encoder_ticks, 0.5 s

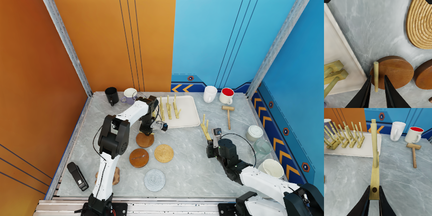R joints 24 65 17 16 12 7, 307 -205 89, 85 15 -51, 18 -98 1, 18. L joints -23 130 107 -67 1 77, 398 131 35, -2 -1 -100, -98 18 2, 28. Camera -129 51 874, 65 0 -76, 0 -100 0
2323,2789,2241,2235,2189,2128,18,1788,3527,3260,1281,2063,2925,28

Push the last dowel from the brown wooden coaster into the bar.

2323,2789,2241,2235,2189,2127,0,1794,3520,3228,1320,2077,2926,28
